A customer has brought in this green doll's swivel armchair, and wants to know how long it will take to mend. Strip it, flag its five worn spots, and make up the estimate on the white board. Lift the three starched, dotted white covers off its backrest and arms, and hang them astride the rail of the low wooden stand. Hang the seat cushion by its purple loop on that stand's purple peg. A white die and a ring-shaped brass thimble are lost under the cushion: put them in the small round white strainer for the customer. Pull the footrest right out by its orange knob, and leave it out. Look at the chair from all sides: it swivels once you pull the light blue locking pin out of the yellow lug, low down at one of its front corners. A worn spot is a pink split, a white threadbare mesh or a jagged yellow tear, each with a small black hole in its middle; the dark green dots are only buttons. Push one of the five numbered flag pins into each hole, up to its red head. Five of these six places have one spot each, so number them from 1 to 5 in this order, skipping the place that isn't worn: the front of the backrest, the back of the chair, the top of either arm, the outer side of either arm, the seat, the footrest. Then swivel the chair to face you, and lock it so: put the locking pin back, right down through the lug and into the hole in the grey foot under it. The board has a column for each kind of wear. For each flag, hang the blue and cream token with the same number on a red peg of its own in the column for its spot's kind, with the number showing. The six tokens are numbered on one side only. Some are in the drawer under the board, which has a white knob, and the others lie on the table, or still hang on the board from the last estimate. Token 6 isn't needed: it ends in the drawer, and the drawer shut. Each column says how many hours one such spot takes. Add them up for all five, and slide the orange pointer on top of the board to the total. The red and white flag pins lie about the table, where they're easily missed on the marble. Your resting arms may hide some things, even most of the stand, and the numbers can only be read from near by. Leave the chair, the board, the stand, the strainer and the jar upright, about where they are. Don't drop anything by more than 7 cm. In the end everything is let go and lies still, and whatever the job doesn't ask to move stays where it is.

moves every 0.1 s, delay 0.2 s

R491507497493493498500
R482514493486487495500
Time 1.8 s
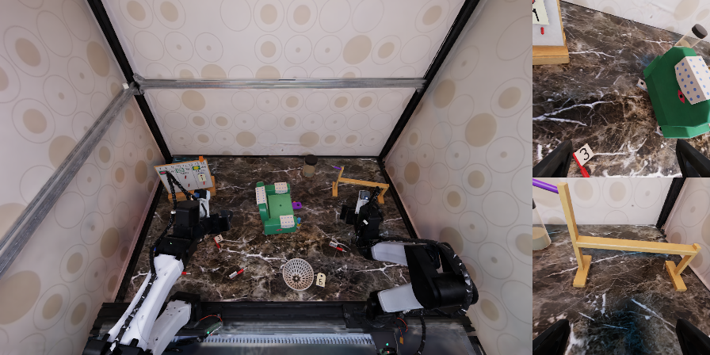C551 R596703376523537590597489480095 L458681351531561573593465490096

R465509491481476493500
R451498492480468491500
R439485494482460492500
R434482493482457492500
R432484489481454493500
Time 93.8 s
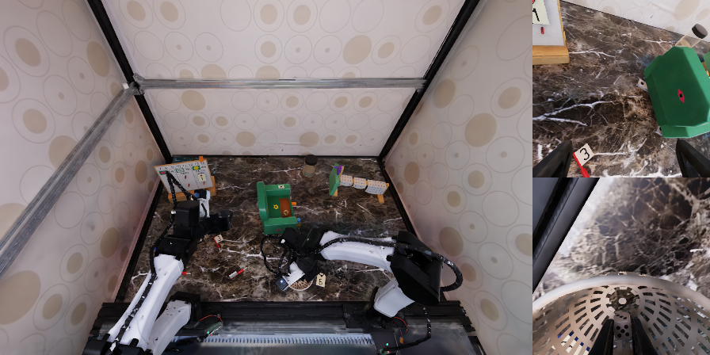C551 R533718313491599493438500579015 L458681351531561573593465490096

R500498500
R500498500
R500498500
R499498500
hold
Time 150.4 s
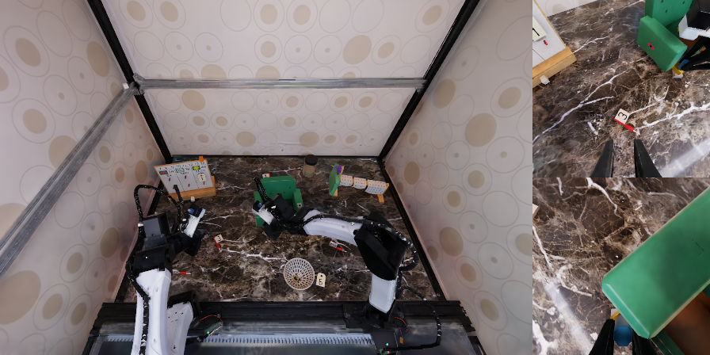C551 R502715355456584531558500581028 L446680335534568565588501453020

R495486505503500503500
R495486505503500503500
R495486505503500503500
R495486505502500503500
R495486505502500503500
R496487504502500503500
R497491502
R499495501
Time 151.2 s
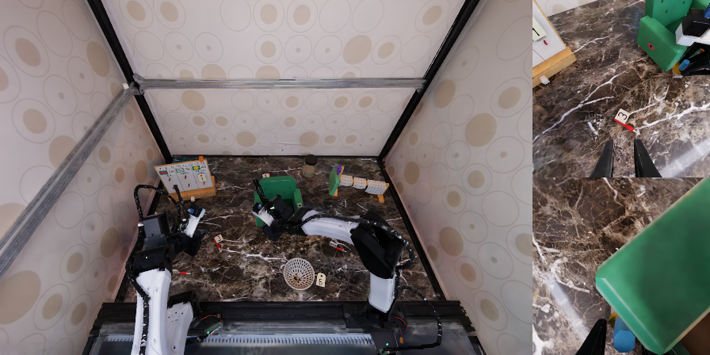C551 R502715355457585531558500582029 L446680335534568565588501453020

hold
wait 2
R505498495498500499500
R511496491497501497500
R520479488495506496500
R529465486494510495500
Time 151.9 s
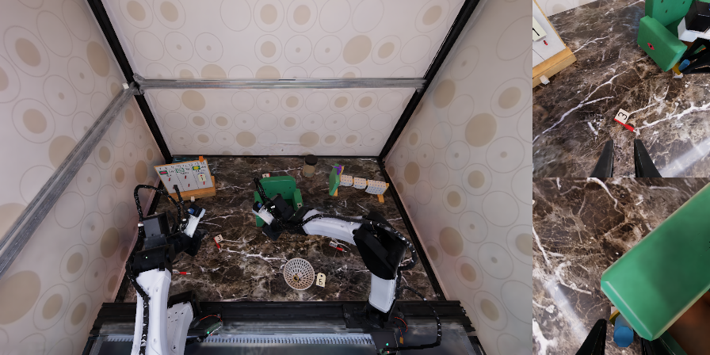C551 R502713354456584531558500582029 L446680335534568565588501453020

R535467493493525495500
R538476500492537495500
R541499504491545494500
R543516504490548493500
R543523503492547493500
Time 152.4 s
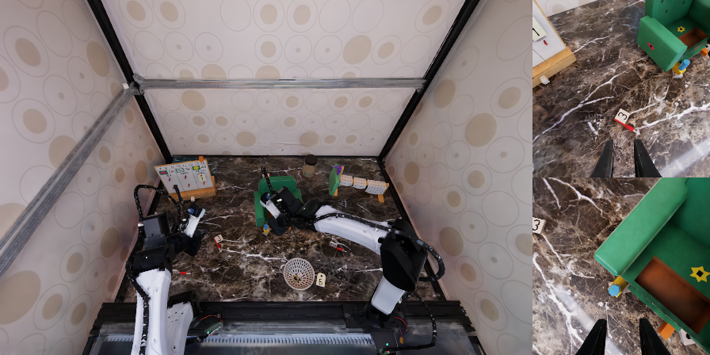C551 R511699353465586537577504564029 L446680335534568565588501453020

R541525504495545494500
R536525503497538494500
R533528501498532494500
R526528498497521493500
R521527497497513492500
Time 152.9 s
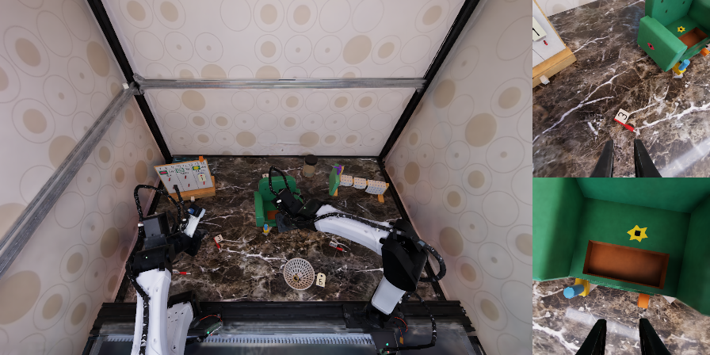C551 R520701354485589544598506521029 L446680335534568565588501453020

R516523497497508492500
R514523497497505492500
R514522497497504492500
R513522497497503492500
R513522496497503492500
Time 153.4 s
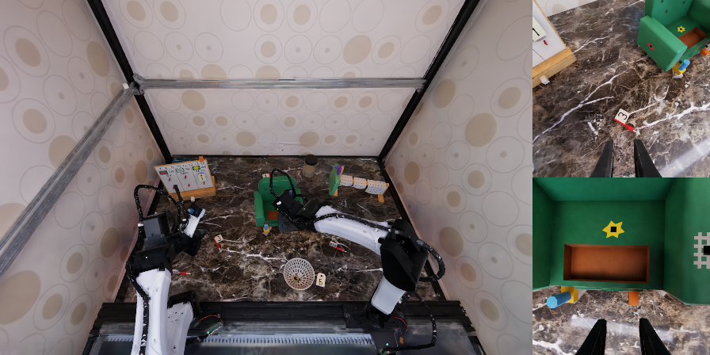C551 R522703354489589544599506512029 L446680335534568565588501453020

R512522496497503492500
R511519496497502493500
R508510498499502496500
R504502500
hold
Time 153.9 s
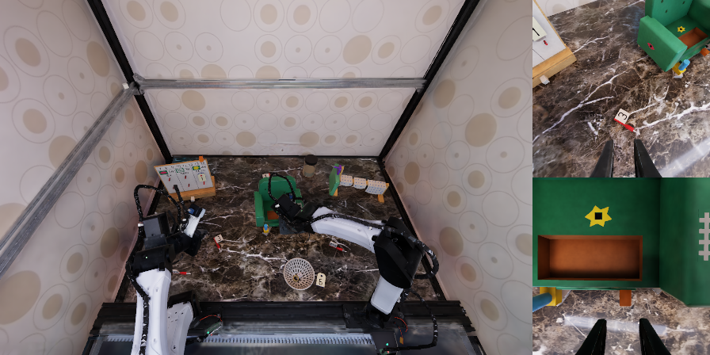C551 R525708353496591542600500510029 L446680335534568565588501453020

R499498501
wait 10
R499504502
R498509505
R498514506500499500500
R498518506
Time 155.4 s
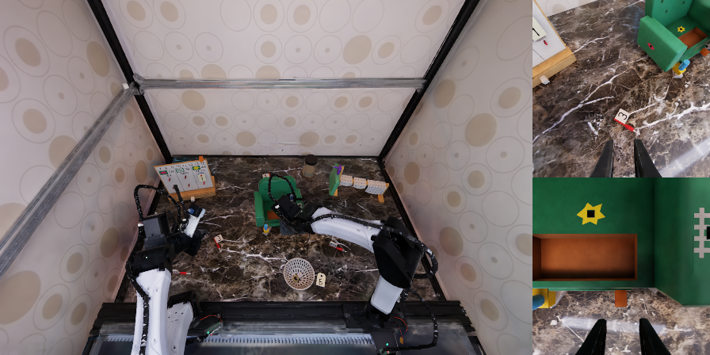C551 R525708353496590543600500509029 L446680335534568565588501453020

R499519505
R500518505
R500515504
R500515504
R500516504
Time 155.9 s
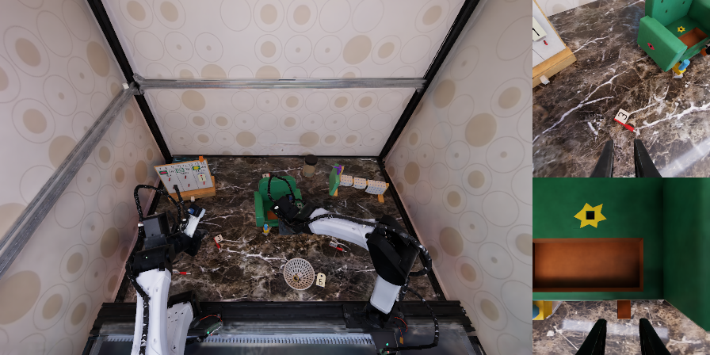C551 R524712355496590544600500509029 L446680335534568565588501453020

R500517503
R500515502
R500512501
R500510501
R501509500
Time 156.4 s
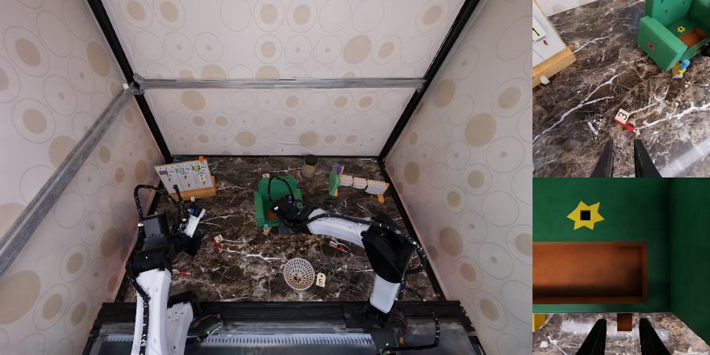C551 R524715356496590544600500509029 L446680335534568565588501453020

R501509500497498499500
R501509499497498499500
R501508499
R499504498
R499502499
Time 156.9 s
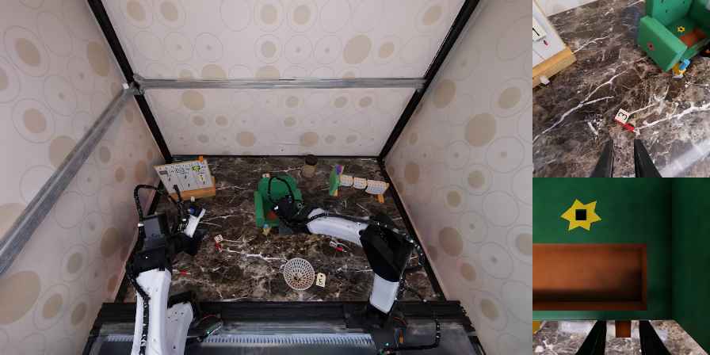C551 R525716357497590543600499509029 L446680335534568565588501453020

hold
hold
hold
R500500500500501500470
R500500500500501500471
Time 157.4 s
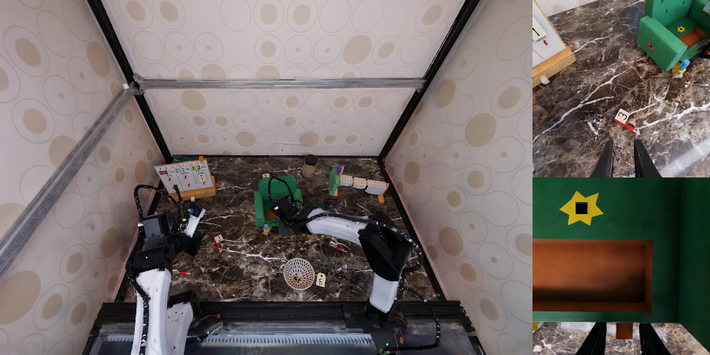C551 R524717356496591542599500511029 L446680335534568565588501453020

R500500500500501500487
R499500500500500500486
R499500500500500500486
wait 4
R500499494
R501499489
R502499482
R504499477
R504499471
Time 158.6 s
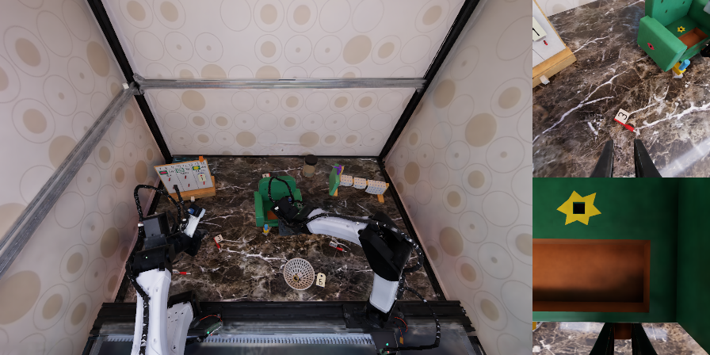C551 R525717356495590543599500510014 L446680335534568565588501453020

R504499472
R503499477
R503499480
R503499481
R503499481
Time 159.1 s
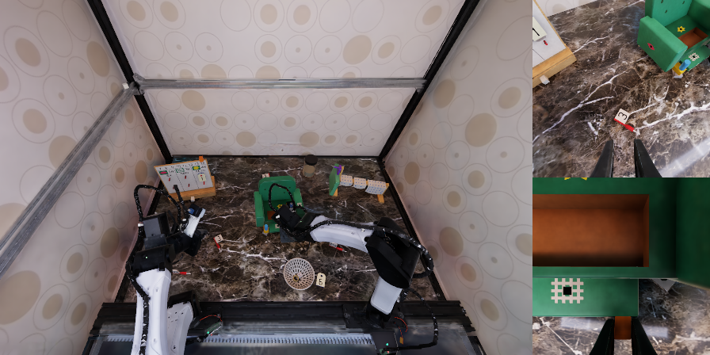C551 R526717349495590543599500510014 L446680335534568565588501453020

R503499481
R503499482
R503499482
R503499484
R503499487
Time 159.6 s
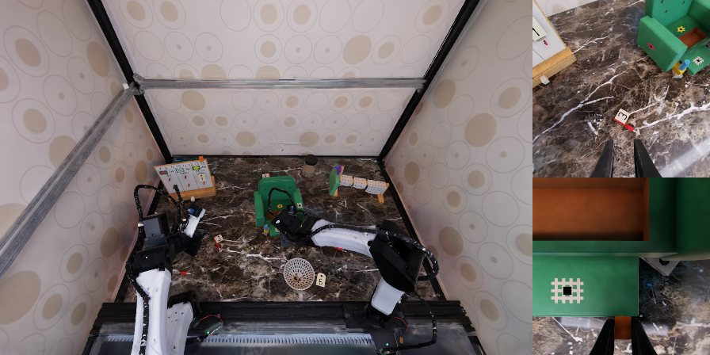C551 R526717345496590543599500510014 L446680335534568565588501453020

R502499489
R502499490
R502499491
R503499492
R503499495
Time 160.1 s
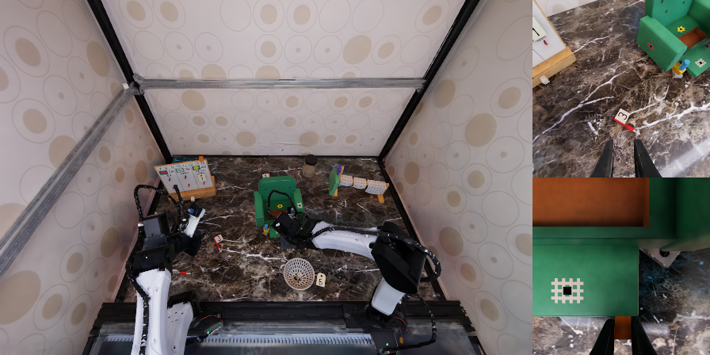C551 R526717343496590543600500509014 L446680335534568565588501453020

R502499497
R502499498
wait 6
R501499500500500500518
R501499500500500500518
R500499500500500500516
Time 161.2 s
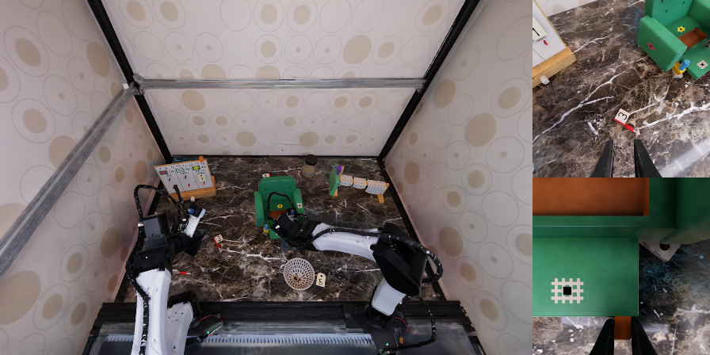C551 R526717342496590543600500509015 L446680335534568565588501453020

R496498504
R494497506502500503500
R494497506502500503500
R494497506502500503500
R494497506502501503500
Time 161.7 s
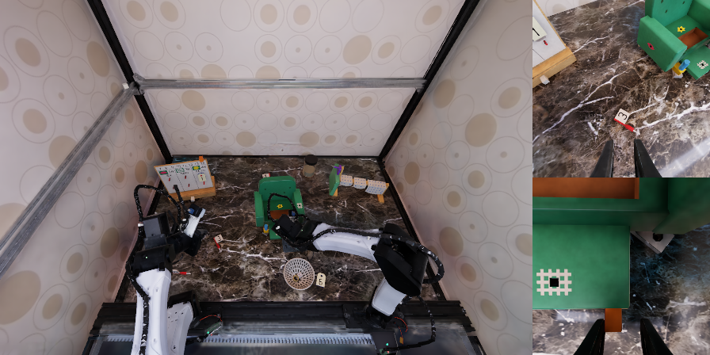C551 R528717340498591540599497510031 L446680335534568565588501453020

R496498505502501502500
R497498504
R498499503
R499499502
hold
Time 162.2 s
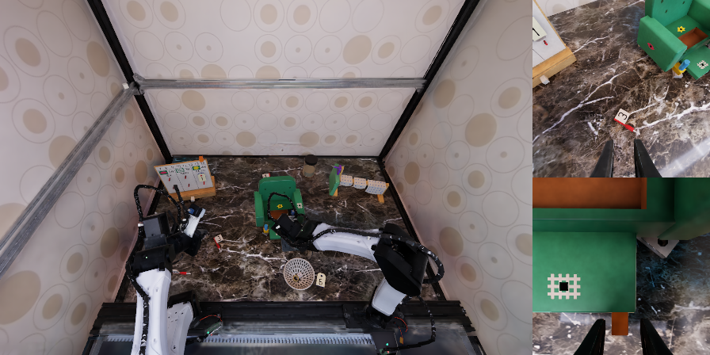C551 R527717341496591542600499510031 L446680335534568565588501453020

hold
R504497498499501498500 L500505500494495496532
R509495493498501496500 L499510500487490492532
R514483489498498493500 L500519502476485488517
R517471485499496491500 L502524504468481485500
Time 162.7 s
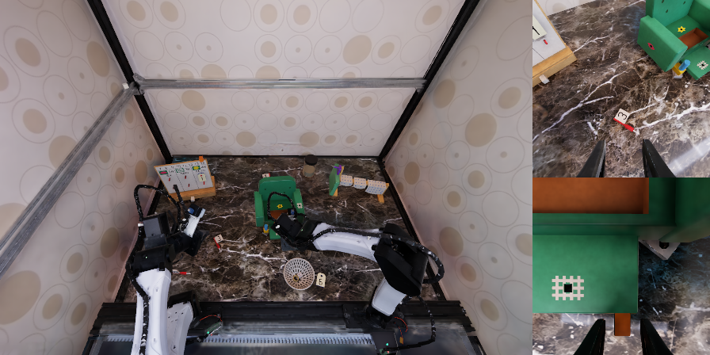C551 R526716342496591542600500510031 L446681335534570563590497456051

R533469489500489485500 L504525505463479486500
R549475494501483479500 L504526504461477488500
R569489496498479472500 L503525503460476491500
R581499497495478467500 L503525501460475494500
R585503496491477465500 L503525500459474498500
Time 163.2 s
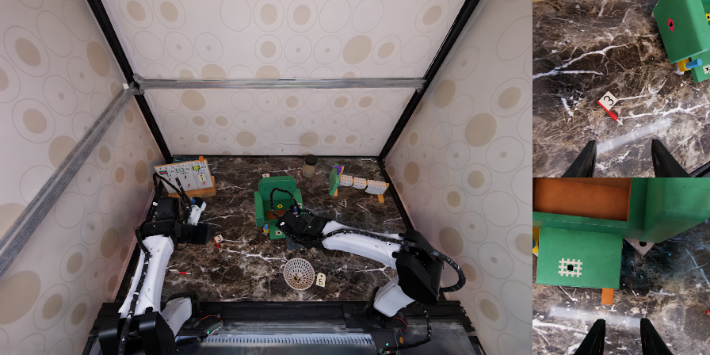C551 R535705340501590543597489521031 L448692339537587534593467484052

R583502495488476465500 L503526498458475500500
R581501496486474467500 L502525498458475504500
R580501495484474468500 L502525497458475507500
R579503495481473470500 L502524496459477511500
R577503495479473471500 L502523494460479513500
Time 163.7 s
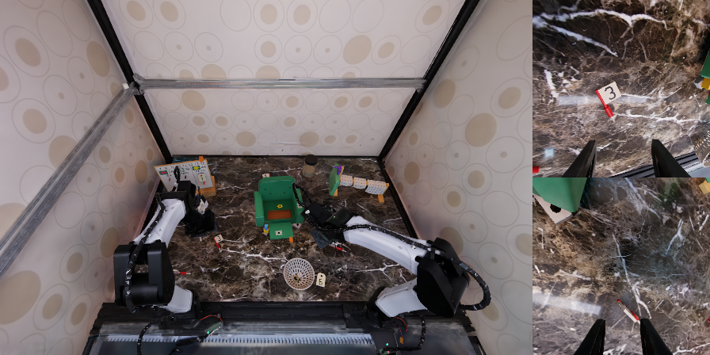C551 R566703343523590537581461544031 L450702345533594499591468526052

R576506495477473473500 L502519494465483513500
R575508495475473475500 L501516493470486513500
R574510494472473478500 L501510491478491510500
R573510495470473481500 L500505490483495507500
R571513495468474484500 L499501488488497505500
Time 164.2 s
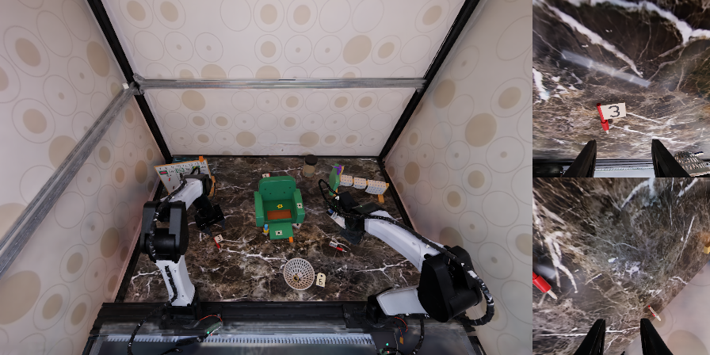C551 R596703345541588524555456570031 L453711351526592472586491550052

R570515495465474486500 L498500488491499503500
R566513496465476490500 L498499486491500503500
R563510499467478494500 L498499486492500503500
R553508498471482497500 L498499486492500503500
R545508496475485499500 L498500486492500503500
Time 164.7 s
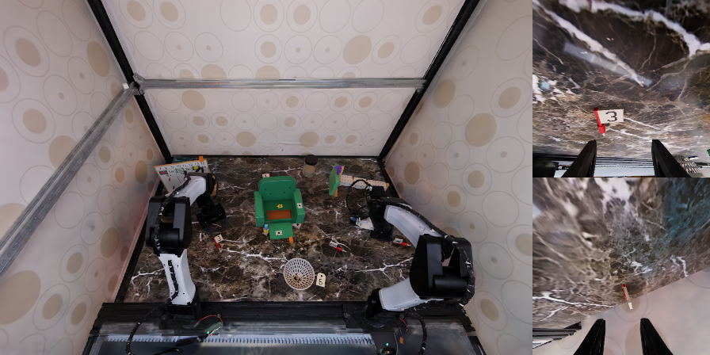C551 R624706346550587501534479592031 L453711352525592470585494552052

R529508495482490500500 L499500486492500503500
R519507494487494501500 L499500487492500502500
R508506493490496501500 L499500490494500501500
R504506493492498501500 L499499494497500501500
R501506492493498501500 L499498498
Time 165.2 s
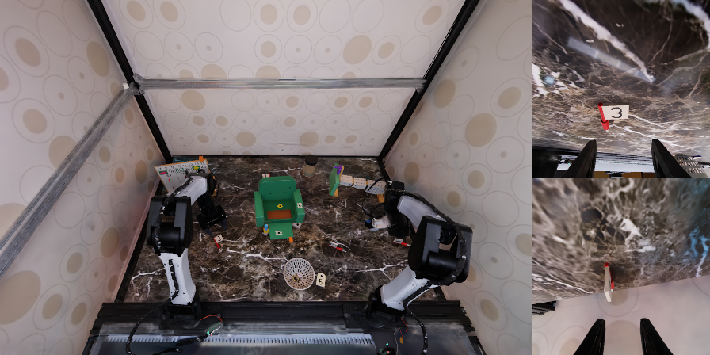C551 R637707348551585493525493597031 L453712349523590464585499552052

R500506491493499501500
R500506491493499501500
R500506491494500501500
R500505491494500501500
R500503493496500501500
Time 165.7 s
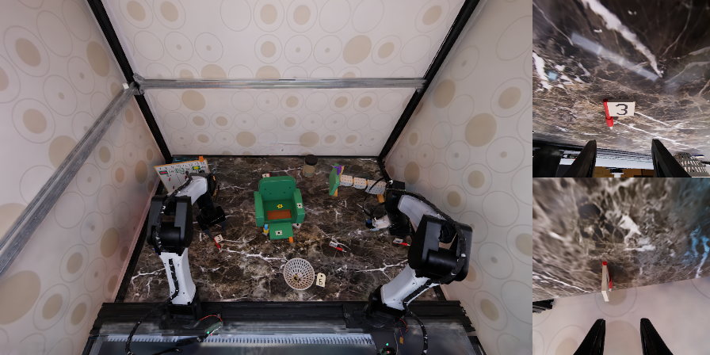C551 R637708348551585491524495597031 L453711348522590463585500552052

R500501495497500500500
R499501497
R499500498
hold
hold
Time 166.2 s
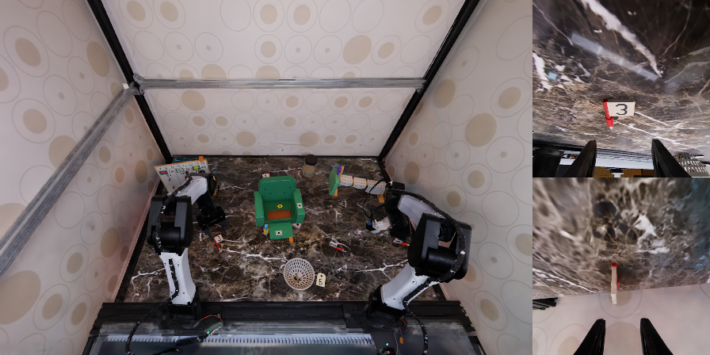C551 R638709346551585488524499597031 L453711348522590463585500552052

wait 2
L500507499
L499513498500499500500
L499519496
L499521494499498500500
L499520495
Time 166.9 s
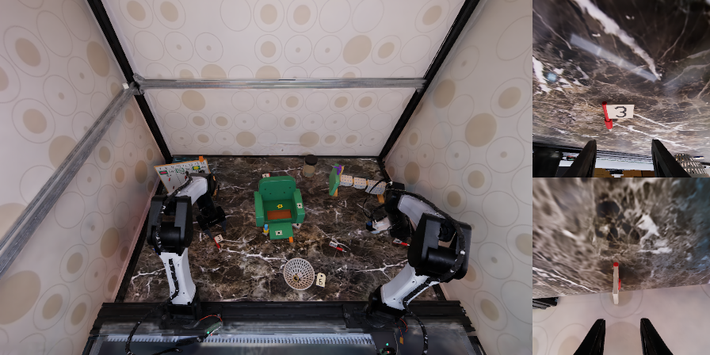C551 R638709346551585488524500597031 L453713348523590463585500552052

L499518497
L499517498
L499517497
L499518496
L499519496
